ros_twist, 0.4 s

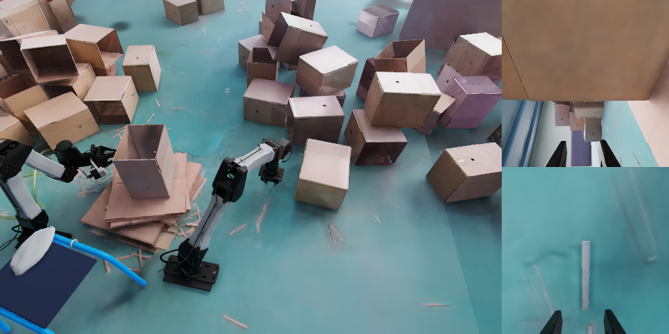R 439 -537 46, 8 -1 -100, -11 -99 0, 35. L 358 131 172, 44 -90 0, 0 0 -100, 28. Camera -362 -605 1079, 64 13 -76, 20 -98 1

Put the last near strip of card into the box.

right_twist: {linear: {x: 0.000, y: 0.001, z: -0.026}, angular: {x: 0.00, y: 0.00, z: 0.00}}
right_gripper: {position: 0.036}
left_twist: {linear: {x: 0.000, y: 0.000, z: 0.000}, angular: {x: 0.00, y: 0.00, z: 0.00}}
left_gripper: {position: 0.028}
